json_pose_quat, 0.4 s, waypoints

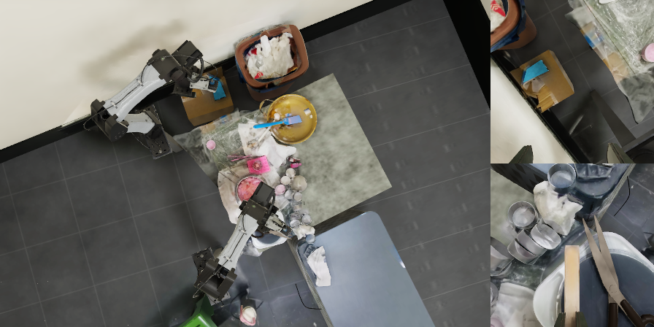R 310 -199 97, 34 -46 -82, -81 -59 0, 9. L 226 353 201, 21 -15 -97, -56 -83 1, 55. Camera 253 -49 1489, 3 7 -100, 92 -38 0
{"right": {"position": [0.310, -0.199, 0.097], "rotation": [0.134, 0.851, -0.431, 0.267], "gripper": 0.009}, "left": {"position": [0.226, 0.353, 0.201], "rotation": [0.043, 0.948, -0.290, 0.122], "gripper": 0.055}}

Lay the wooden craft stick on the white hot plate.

{"right": {"position": [0.310, -0.217, 0.074], "rotation": [0.159, 0.848, -0.428, 0.270], "gripper": 0.000}, "left": {"rotation": [0.044, 0.948, -0.290, 0.122], "gripper": 0.056}}
